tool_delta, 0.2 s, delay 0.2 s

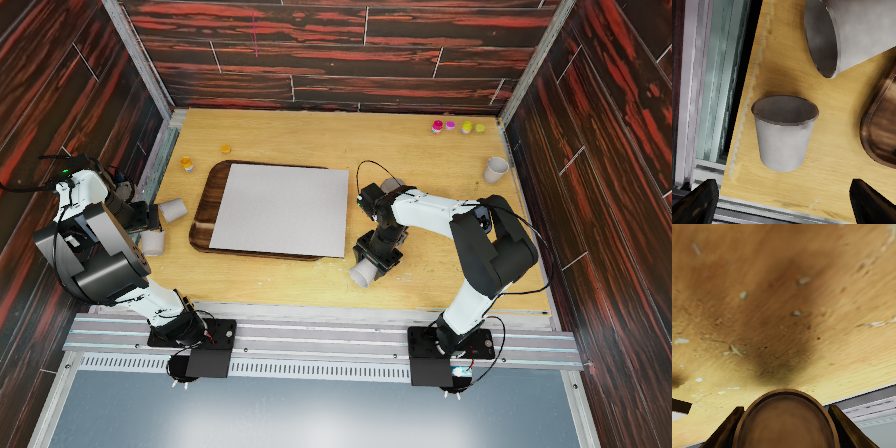R 95 844 358, -24 94 -25, 71 -1 -71, 56. L -480 784 430, -2 99 10, 97 -1 26, 87. Camera 886, 1 86 50, 100 -1 0

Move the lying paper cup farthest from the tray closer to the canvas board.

R502497504501500500497 L503500497501502501501
